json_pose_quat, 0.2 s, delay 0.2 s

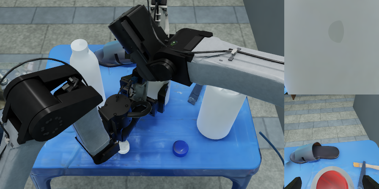R 377 -19 244, 87 -7 -49, -8 -100 -1, 86. L 370 -14 100, 88 -48 0, -48 -88 1, 81. Camera -123 4 722, 58 2 -81, 1 -100 -1
{"right": {"position": [0.377, -0.019, 0.244], "rotation": [0.017, 0.862, -0.039, 0.506], "gripper": 0.086}, "left": {"position": [0.370, -0.014, 0.100], "rotation": [0.179, 0.686, -0.173, 0.684], "gripper": 0.081}}

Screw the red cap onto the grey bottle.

{"right": {"position": [0.376, -0.018, 0.240], "rotation": [0.014, 0.864, -0.034, 0.501], "gripper": 0.087}, "left": {"gripper": 0.041}}
